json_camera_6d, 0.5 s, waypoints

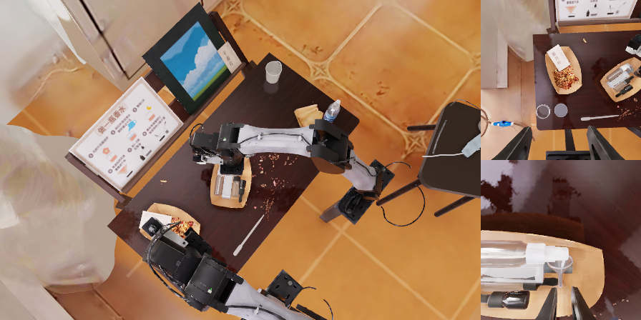R -21 12 1223, 2 24 97, 5 -97 24, 17. L -141 202 907, -33 -6 94, 68 -71 20, 59. Camera 1230, 0 -27 -96
{"right": {"position": [-0.021, 0.012, 1.223], "rotation": [-0.998, -0.046, 0.036, 0.054, -0.970, 0.236], "gripper": 0.017}, "left": {"position": [-0.141, 0.202, 0.907], "rotation": [-0.655, -0.703, -0.276, 0.678, -0.709, 0.196], "gripper": 0.059}}

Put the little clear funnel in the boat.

{"right": {"position": [-0.021, 0.015, 1.229], "rotation": [-0.998, -0.042, 0.043, 0.051, -0.970, 0.236], "gripper": 0.017}, "left": {"position": [-0.141, 0.202, 0.907], "rotation": [-0.654, -0.704, -0.277, 0.679, -0.708, 0.196], "gripper": 0.060}}
